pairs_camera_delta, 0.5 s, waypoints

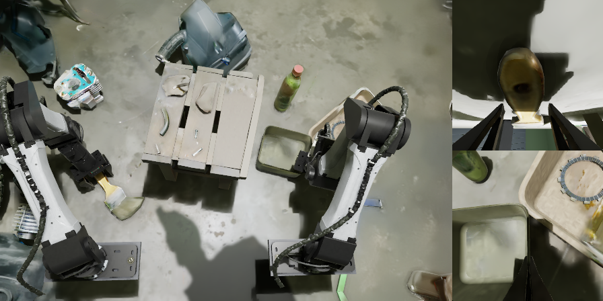R 275 31 1029, 7 -17 98, 94 33 -1, 3. L -412 95 1001, 18 59 79, 78 -58 26, 67. Camera 1020, 7 -33 -94

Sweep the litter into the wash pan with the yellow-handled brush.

R: rotation rx=-0.5 ry=-0.3 rz=+0.3 grip=-3 | L: position x=+0 y=+0 z=+0 rotation rx=-0.2 ry=-0.4 rz=+0.0 grip=-67
